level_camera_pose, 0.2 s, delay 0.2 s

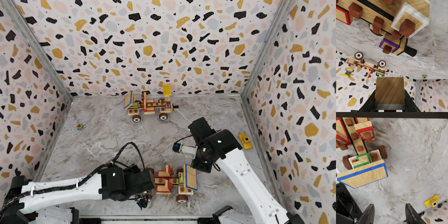R 99 683 312, -11 97 24, 31 -19 93, 45. L -172 736 297, -7 75 66, -89 25 -38, 31. Camera 907, -2 77 63, 100 3 0
R525671328489597524531481593045 L457684324493575566411525462031

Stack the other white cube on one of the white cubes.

R525671328489596524531480593045 L462686316505579561400504503000
